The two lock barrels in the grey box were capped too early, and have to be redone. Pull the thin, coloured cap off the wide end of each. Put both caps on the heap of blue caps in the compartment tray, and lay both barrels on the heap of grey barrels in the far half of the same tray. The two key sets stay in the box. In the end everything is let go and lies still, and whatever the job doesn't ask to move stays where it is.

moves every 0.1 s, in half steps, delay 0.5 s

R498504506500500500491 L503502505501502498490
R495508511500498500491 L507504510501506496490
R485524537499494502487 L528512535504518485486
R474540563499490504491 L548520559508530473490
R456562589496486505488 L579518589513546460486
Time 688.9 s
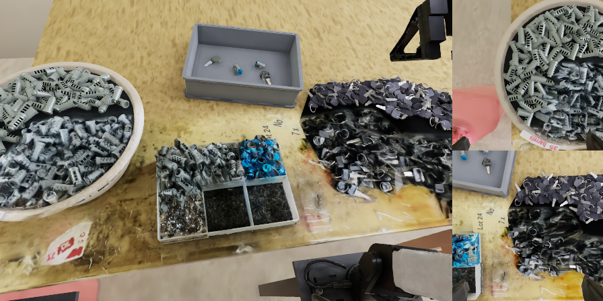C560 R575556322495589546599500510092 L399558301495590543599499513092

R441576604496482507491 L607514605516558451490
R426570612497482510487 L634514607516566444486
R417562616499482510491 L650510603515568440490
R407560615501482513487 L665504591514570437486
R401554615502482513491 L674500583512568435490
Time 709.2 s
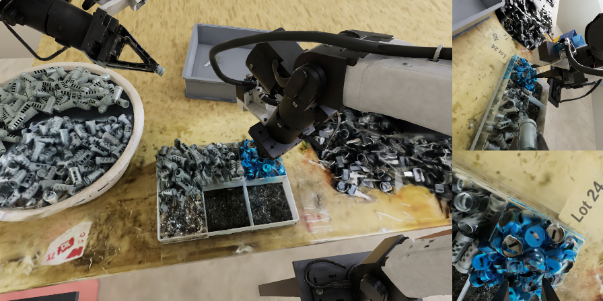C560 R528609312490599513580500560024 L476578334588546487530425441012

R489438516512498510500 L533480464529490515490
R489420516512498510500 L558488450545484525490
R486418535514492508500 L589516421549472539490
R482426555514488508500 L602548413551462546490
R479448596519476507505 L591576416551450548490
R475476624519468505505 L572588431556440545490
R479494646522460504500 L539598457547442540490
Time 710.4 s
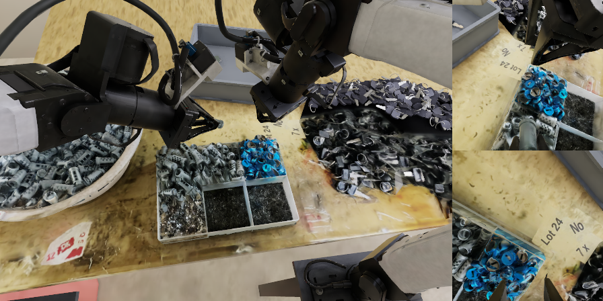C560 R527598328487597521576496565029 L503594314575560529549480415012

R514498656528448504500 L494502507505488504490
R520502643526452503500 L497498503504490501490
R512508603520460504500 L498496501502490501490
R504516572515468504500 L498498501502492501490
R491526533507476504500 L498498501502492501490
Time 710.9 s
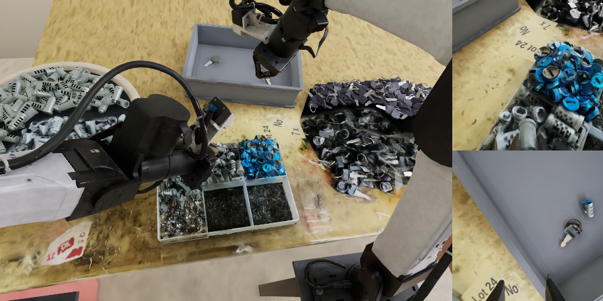C560 R530601367479593531556485582033 L503610312560563549564499423012

R487536511501482504500 L498498501502492501490
R484524506501488504500 L498498501502492501490
R487518502498492506500 L498498501502492501490
R490516499498494506500 L498498501502492501490
R489514501498496506500 L498498501502492501490
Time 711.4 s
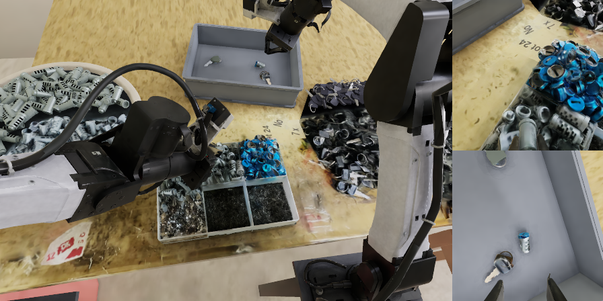C560 R536606387474590535541477588033 L503610312560562550565499424012

R490510499498496506500 L498498499502494501490
R490512499498496506500 L498498499500494500490
R490510499499496504500
R490512499499496504500
R490512497499496504500
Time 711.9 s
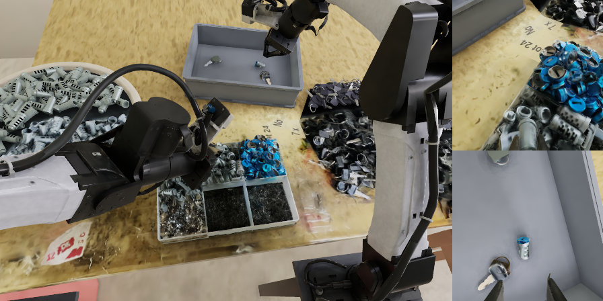C560 R535609388472590535537476590033 L503609312560562551565499424012

R490512497499496504500
R490512497497496503500
R490508497499496504500
R490508499499496504500
R490508499499496504500
R490508499499496504500
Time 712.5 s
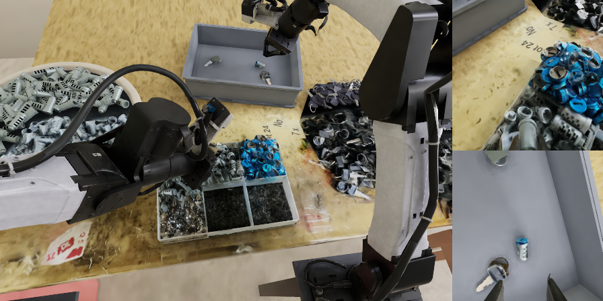C560 R535609388472589535537476590033 L503609312559562552566499425012

R490508499499496504500
R490508499499496504500
R490508499499496504500
R492506500
R494504498
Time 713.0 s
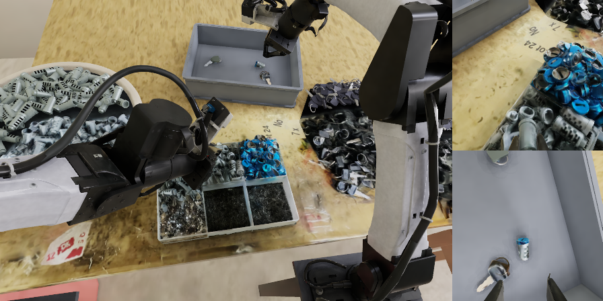C560 R535609388472589535537476590033 L503609313558562553568500426012

R496500499
hold
hold
R498504499 L500498500502500501514
R500506500 L500498500502500501513
R499508510501498502500 L500498500502500501510
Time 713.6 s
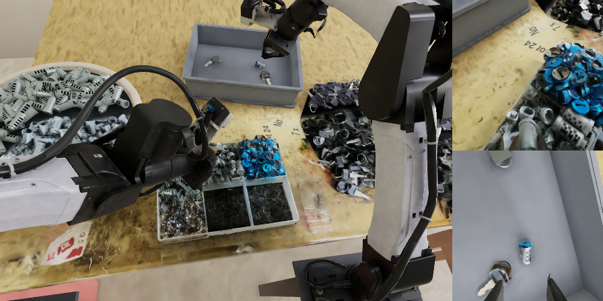C560 R534610388470589534536477591033 L503609313558562553568500426012

R499512518503498503500 L496498507
R502530523501498502500 L496480507505498497500
R507538527502498501500 L494462507508498494500
R508536529502496501500 L484450498507498496500
R508530529 L476442489507498496500
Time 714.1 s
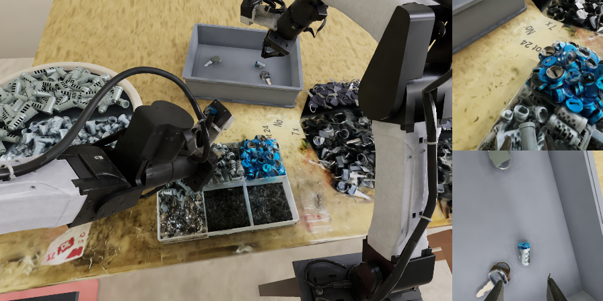C560 R534610389470589535536477590033 L504609311558562552567499426023

R505512526504498501500 L454436472505500495500
R504500524 L437434459503500497500
R501498511501498502500 L434414483494502490508
R502504499498498501500 L439396516489504480508
R505502497 L446406572468508472508
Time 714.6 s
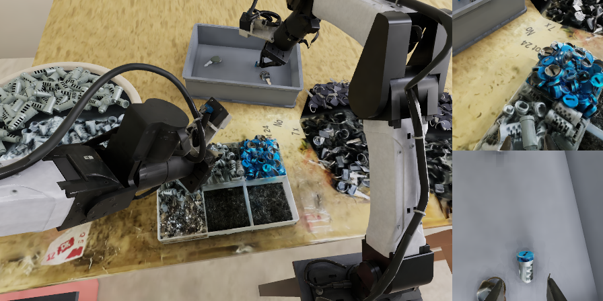C560 R535621391469590531534480592033 L502606310558562552567499426023

R504498499 L459408607455516467505
R504498499 L460412626448524456507
R504498499 L458420625446532447505
R504498499 L455416616454532441500
R504498499 L453412614466532436500
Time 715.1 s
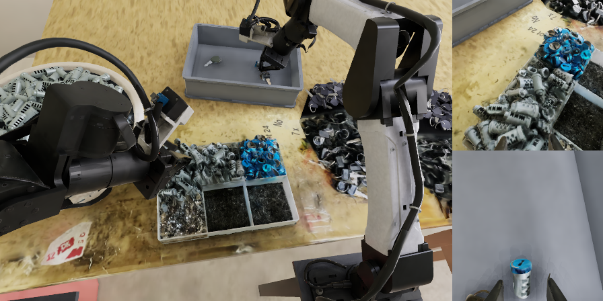C560 R535625393468590530533481593033 L486596304557567547569491428032

R504498499 L465428592485526444500
R504498499 L476448583504520451500
R504498499 L492472552512516466500
R504498501 L498488537515512475500
L497498524513506483500
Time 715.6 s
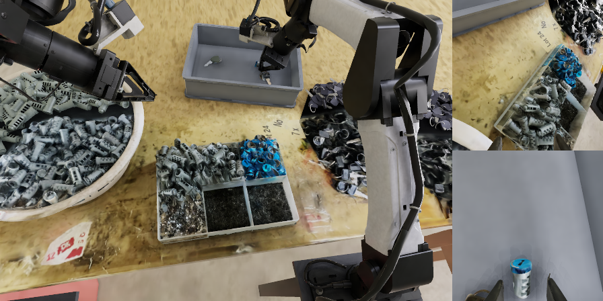C560 R535625393468590530532481593033 L470585327571569510562444446039

L494504521510504488500
R501498502 L493504519507502491500
L490506520507500491500
R501498502 L490506520507500491500
R501498502 L491506518504500493500
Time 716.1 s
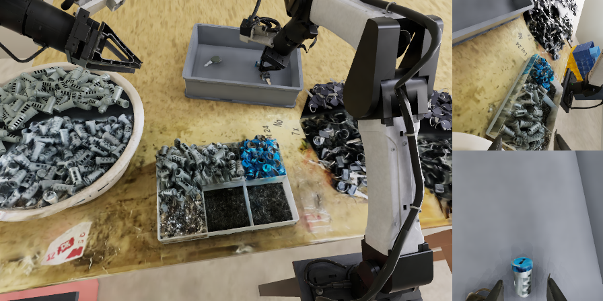C560 R535625392467590529533482593033 L467580336584554498545427448039

R501498502 L490506520504500493500
R501498502 L490506520504500493500
R503498503 L490506520506500493500
R501498502 L490506520506500493500
R501498502 L490506520506500493500
L490506520504500493500
R501498502 L490506520504500493500
R501498502 L490506520506500493500
R503498503 L490506522506500493500
R501498502 L490506520504500493500
R501500502502502499489 L490506520506500493500
R501502502502502499489 L490506520506500493500
R501504502501502498494 L490506520504500493500
R502504501 L490506520506500493500
R502504501501502498477 L490506520506500493500
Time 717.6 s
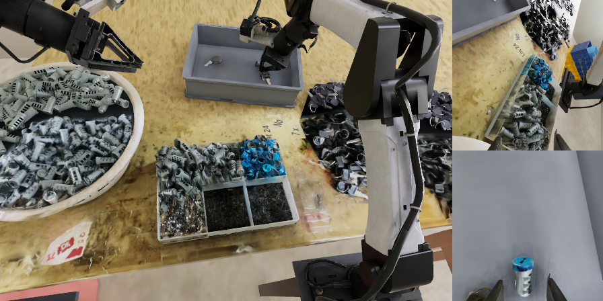C560 R535625392467590529533482593033 L467580336585553497543427447039

R504502501501502498478 L490506520506500493500
R502502501501502498487 L490506520504500493500
R502502501501502498487 L490506520506500493500
R502502501501502498487 L490506520506500493500
R502500501 L490506520506500493500
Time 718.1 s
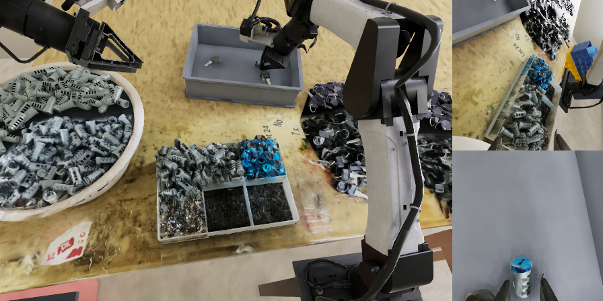C560 R535625392467590529533482593018 L467580336585553497543427447039

L490506520506500493500
R500438508512500501490 L490506520506500493500
R498376516522500504490 L490506520506500493500
R494360498520500504490 L490506520504500493500
R488346484520500504490 L491504518504500493500
R458342459523502508490 L496500513505500495500
R431356435523502513490 L499492510507500496500
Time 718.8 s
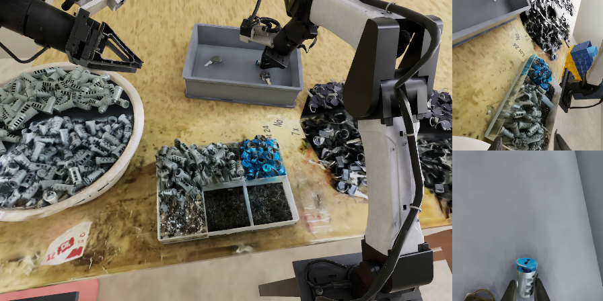C560 R535625393468590529533481593013 L467580336585553497543427447039

R399384401522502519490 L499492510507500496500
R383404379519500522490 L498492508505500497500
R389416364516502525490 L498494506
R400418363515506527490 L498494506
R415418361513508527490 L508494502505504497500
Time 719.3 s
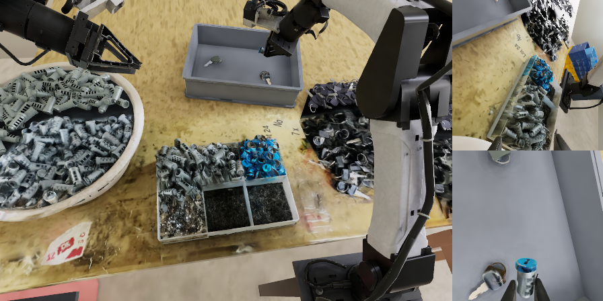C560 R534610389467588534534477591013 L466581337586551497542426448039

R422418359513510529490 L517494499505506497500
R434420361512510530490 L539492486505512497500
R444422359510510530490 L559492475505518497500
R457432373509510527490 L580484467507524496500
R465440388507508527490 L585476466511524497500
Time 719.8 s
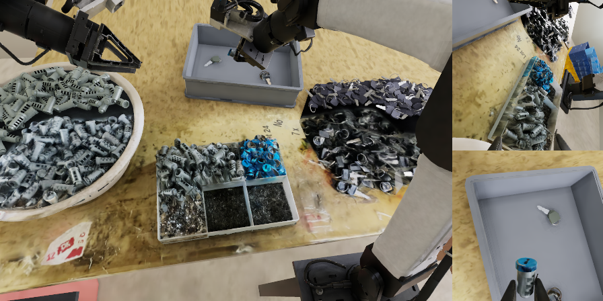C560 R512596365454577543534470589013 L466581338586551498542426447039

R475462420505506520490 L566480473509520496500
R480478440502504513490 L548488476505516497500
R483502464498504506490 L527496487503510497500
R486516477498502501490 L517502492501506498500
R493510488 L511502497
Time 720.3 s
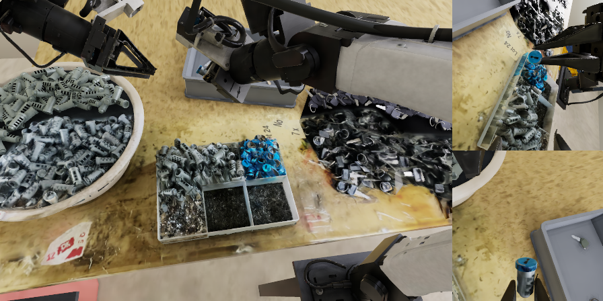C560 R497584337442565549538469587013 L475581333586551491537427443039

R496506491 L511502497
R498506491 L511502497
R498504491 L511502497
R498504491 L511502497
R498504491 L509502496
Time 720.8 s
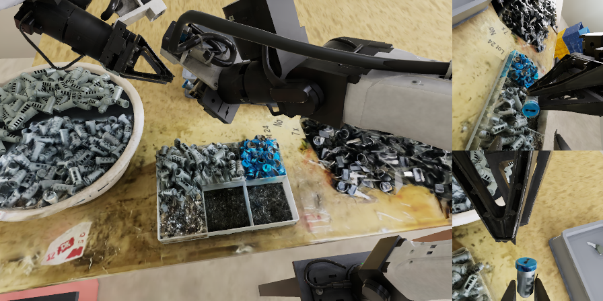C560 R492584328438562548539472588013 L481580330585551485533428439039

R498502491 L509502496
R498502491 L509502496
R498500493 L509502498
R499498496 L509502498
R500498494 L511502499
R499498496 L511502499
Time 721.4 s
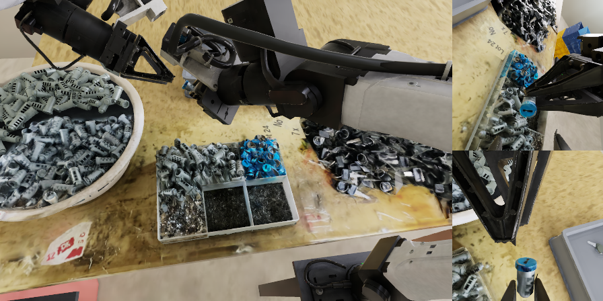C560 R492585328439563548540472587013 L482580330585551485533428439039

R499498496 L511500499
R499498496 L509502496
R499498496 L511502499
R499498496 L509500498
R499498496 L509500498
R501496496 L511500499
R501494498 L511500499
R501494498 L511500499
R501492498 L511500499
R501492498 L511500499
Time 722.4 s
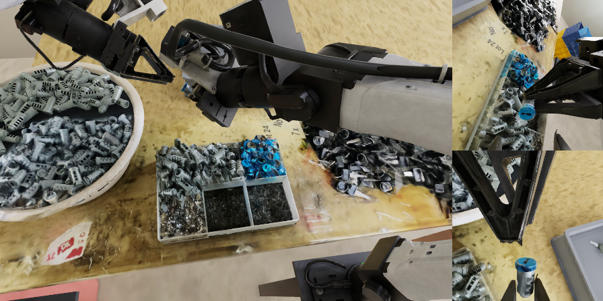C560 R492585327439563548540472587013 L482580330585551485533427439039

R499492498 L511500497
R497490497 L509500498
R491484495505498505490 L507496498
R485478494506496508490 L507496496
R481476493508494509490 L509496492500502500500
R480476490508494509490 L511496491
R484478491507496506490 L509496492500502500500
R490482491505496504490 L506496493
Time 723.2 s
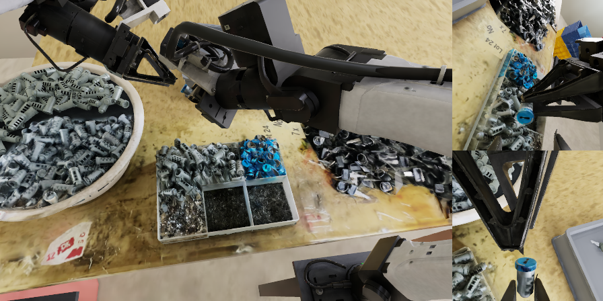C560 R491585327439563548540472587013 L483581329585551484532427440039

R495486495 L503496497
R499486498 L501496496
R501486498 L501496496
R501488498 L501496496
R501486498 L501496496
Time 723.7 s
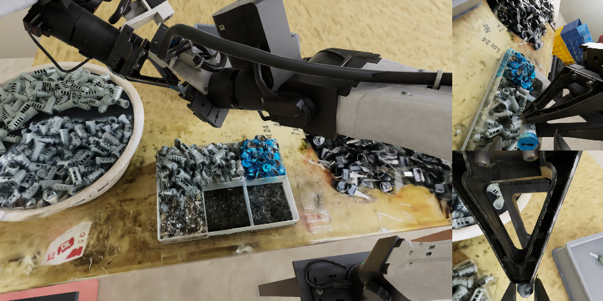C560 R488583326435558549539470587013 L484581328585551483531427439039

R501488498 L501496496
R501488498 L501496496
R501488498 L501496498
R501488498 L501496498
R501488498 L500494500
R501488498 L500494500
R501488498 L500494500
R501488498 L500494500
R501488498 L500494500502500501461
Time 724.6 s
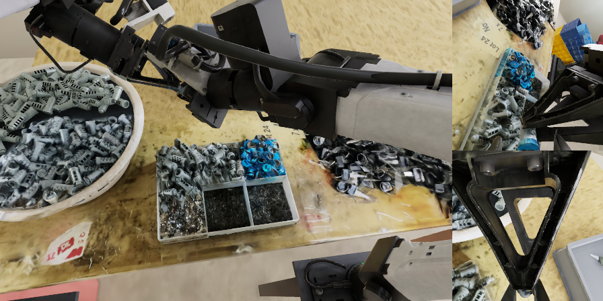C560 R487582326434557549538470587013 L484581328584551482531427440039

R501488498 L500494500502500501461
R500490500 L500494500504500499485
R500490500 L498494499504500501485
R500490500 L498494499504500501485
R501490498 L499486504506500500490
R501490498 L500478508509500498490
R507480496503500505490 L495476509511500499490
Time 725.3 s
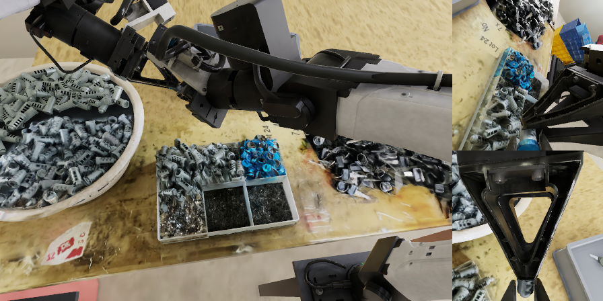C560 R487582326434557549539470587013 L485581328585550482531426440016

R512472493506500508490 L491474510510500501490
R519484491505498505490 L480474511508500500490
R523498492 L468476516510500503490
R527518487493502496490 L457482527512496503490
R534540483482508489490 L447488539512492503490
R535560471462518479490 L438496549509488505490
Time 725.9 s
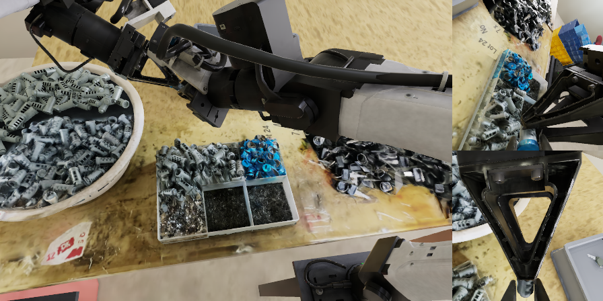C560 R488581325434556550539469587013 L485579327585549482530426439016

R532566459449528473490 L443500546507488504490
R536566448440540468490 L458516538505490504490
R530556444438546468490 L466532532499492504490
R527564458446544472490 L477534523497496503490
R516568473455540477490 L482536520
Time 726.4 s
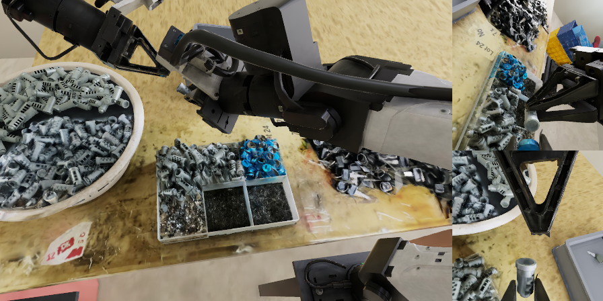C560 R492582321435559548538471588013 L481573328586549483530427439016

R510570488469530483490 L485530516
R506574493480520488490 L485522515
R502562499488512492490 L485520515
R505558497490508491490 L485520515
R505544497492506491490 L485520515
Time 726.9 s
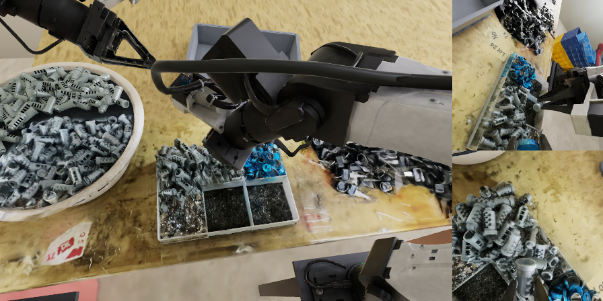C560 R502597306463589527551495586013 L476575332586549487533426441016

R505532497494504492490 L485520515
R505528497494504492490 L487516511
R504528499494504492490 L492510506
R504528499494504492490 L497504503
R504526499494504492490
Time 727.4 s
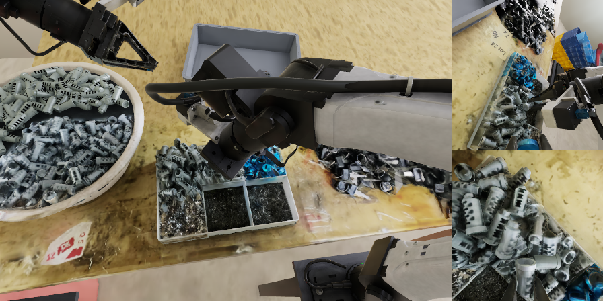C560 R503606305469593522558500581013 L476576333586549487533426441016

R504526499493504494490
R504526499493504494490
R504526499493502494490
R504526499494502492490
R504526499494504492490
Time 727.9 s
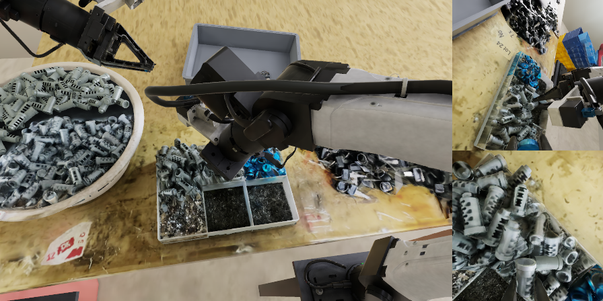C560 R503607305470593522559500581013 L474578334586550487534427441016

R504526499495502495490
R504524499495502495490
R505524497494502492490
R507524498494502492490
R507522498494502492490
R505522497494502492490
R505522497494502492490
R504522499494502492490
R506522500494502492490
R507522498494502492490
R506522500494502492490
R507528498494502492490
R507534498493502490490
R507540498491502489490
R509542496491502487490
R507536496493502490490
R507530498494502492490
R507530498494502492514
R507528498494502492506
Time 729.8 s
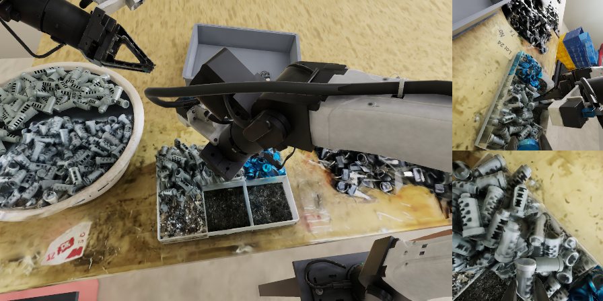C560 R503608305470593522559500581013 L474578334586550487534427441016

R507528498494502492500
R507528498494502492500
R507528498494502492500
R507528498494502492500
R507524498494502492500
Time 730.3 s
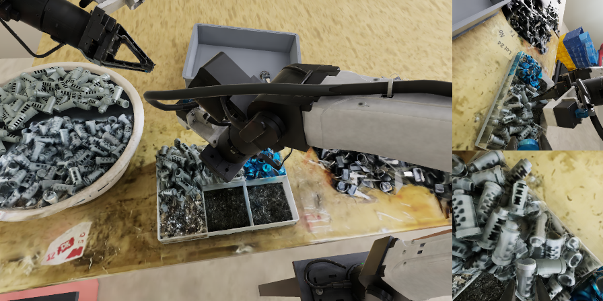C560 R503609305471594521559500581018 L474578334586550488534427441016

R499504504499502498505
R488484511503502503505
R490458512504504507500
R493432510507504510500
R508404523509510511500 L502480492508500502490
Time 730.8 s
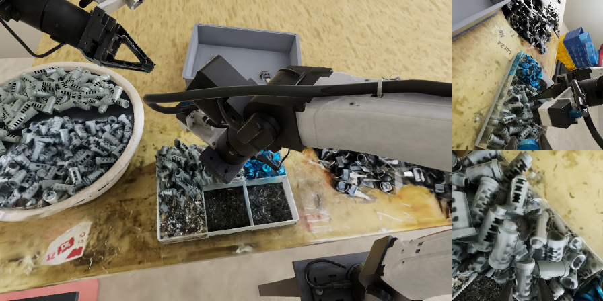C560 R503611305473594519559500581019 L474578334586550488534427441016

R523380536512514516500 L504460487514500502490
R564392560514530516500 L527472479515500513490
R601418575513544514500 L550482471515502521490
R631436579513552512500 L589508450514502537490
R645444576515556513500 L616536437514502552490
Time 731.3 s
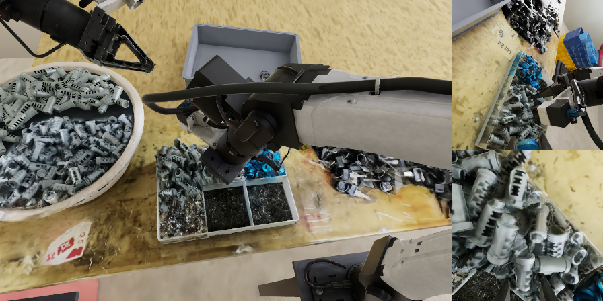C560 R504610304476595518559500580023 L474578334586550488534427441016

R656452559516558511500 L623554425518496561490
R658456545514558508500 L619560426523490567490
R657458526515558506500 L611576430528486568490
R656460513515558504500 L611588440533486568490
R640464498515552504500 L593592443534484564490
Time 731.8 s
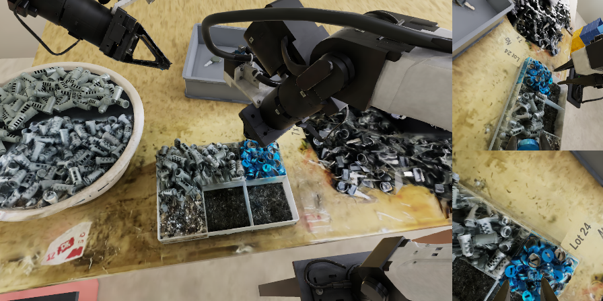C560 R522595317475592531578500562023 L484578334579560494539441429016

R623466491514546502500 L580596452535482558490
R584480489508532502500 L545590473529482544490
R553494490502520501500 L520578489522484531490
R523500492498510501500 L499562504513484520490
R512500493 L486560506506486516490
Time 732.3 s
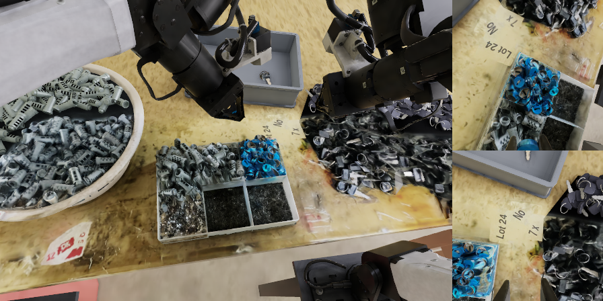C560 R555587326488587549597500523023 L514591317551586503550473417016

R509488492504504501500 L485550500502490513490
R507480491508504500500 L487536494501492511490
R507480491508502500500 L490526493500494508490
R507484491506502502500 L490522491500494508490
R505490495 L490522491498496508490
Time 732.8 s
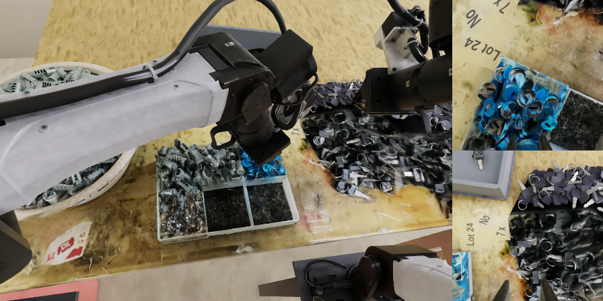C560 R569585325497585553600500506023 L526607311532593518556497417016

R505494495 L490522491498496508490
R505492495 L491520489498496506490
R505494495 L493518490498496506490
R505492495 L491518487498496506490
R505494495 L491518487498496506490
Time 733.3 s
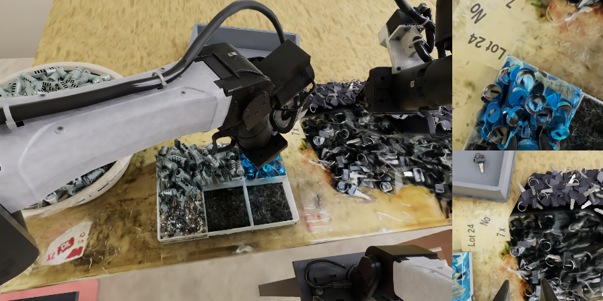C560 R569583325497583555600500505023 L525609312530593519557499418016

R505494495 L491518487498496506490
R505494495 L491516489498496506490
R505494495 L493514490498496506490
R505494495 L493514490498496506490
R505494495 L493514488498496506490
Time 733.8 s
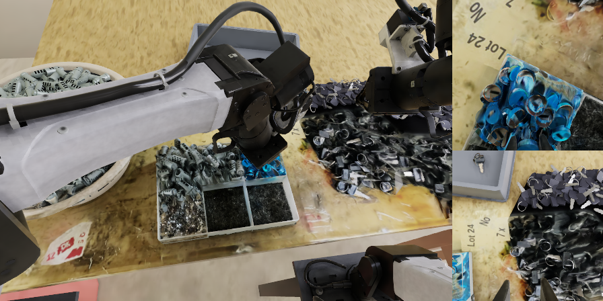C560 R569583325497583555600500505023 L525609312530593519557499418016

R503496497 L493514488498496506490
L493514490498496506490
L493514490498496506490
L493514490498496506490
L493514490498496506490
L493514490498496506490
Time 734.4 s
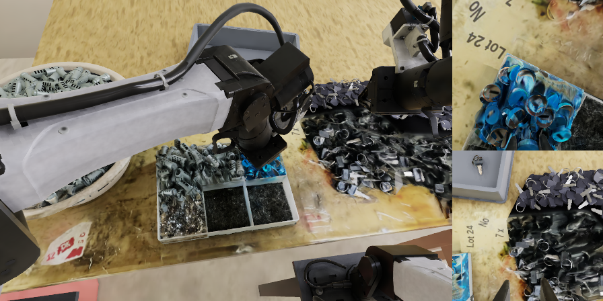C560 R570582324498583556600500504023 L525610312530593519557499418016

L492514491498496506490
L493512490
L496508491
L498506491
L498504491
L498504493
L498504493
L498504493
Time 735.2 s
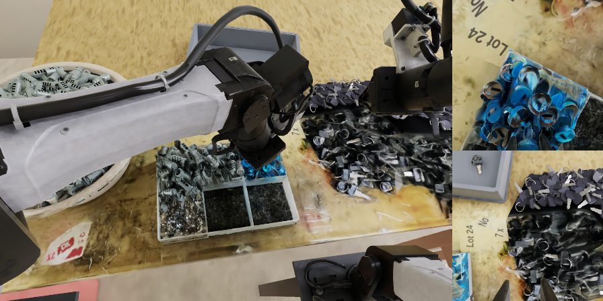C560 R570582324498583556600500504023 L524611312528594519558499419016

L498504493
L498504491
L500504494
L501500496
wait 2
L499500498500500500514
L499498498500500500509
L499500498500500500506
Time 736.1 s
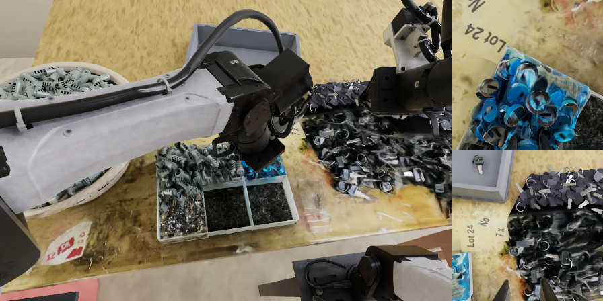C560 R570582324498583556600500504023 L524612311528594519558499419016

hold
hold
L501496498
L502496499
L502464499505500495500
L502432501510500488500
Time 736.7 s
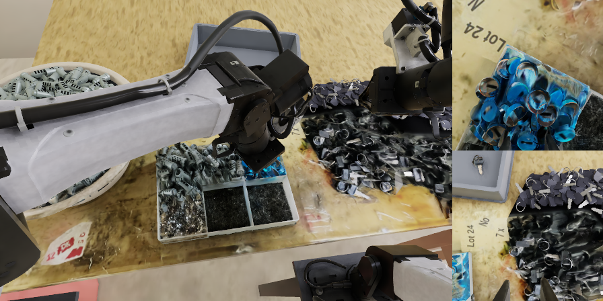C560 R570582324498583556600500504023 L524612311527594519558499419024

L488420492510500488500
L476410483507500490500
L448404464507500490500
L425410450507500491500
L405406448513496485500
L402400458520494474500
L410402474524492467500
L418410487526490466500
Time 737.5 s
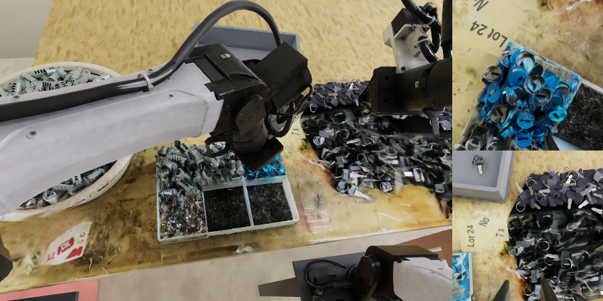C560 R570582324498583556600500504023 L521606308528594520558500419024

L445450503517490478500
L467488507507492491500
L484504512
L488500511
L494490513
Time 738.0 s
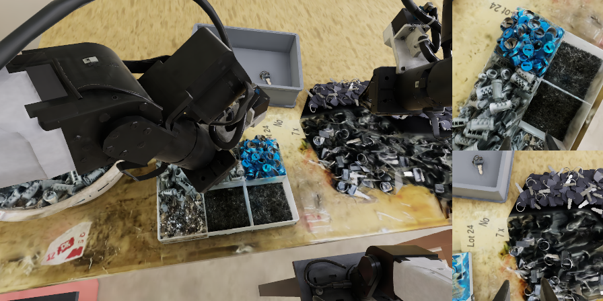C560 R570582324498583556600500504023 L503591297539587529559500420024

L494490513
L494490513
L494490513
L494490513
L494490513
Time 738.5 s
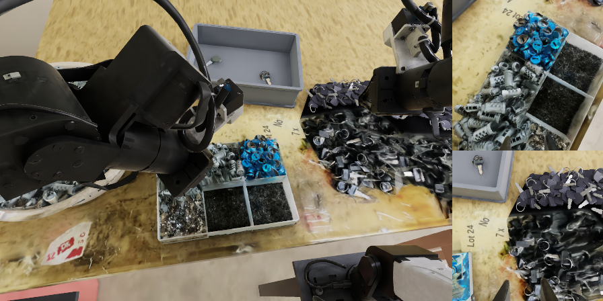C560 R570582324498583556600500504023 L498589296542584533562500421024

L495490509
L496492505
L498492501
L499492502
L499492502
L499492502
L499492502
L499492502
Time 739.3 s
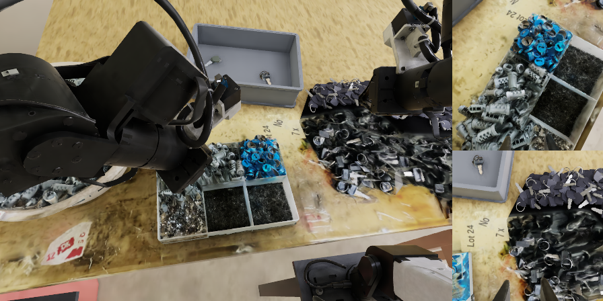C560 R570582324498583556600500504023 L497589298543584534563500422024

L498492501
L498492501
L500492500
L500492500
L500494500
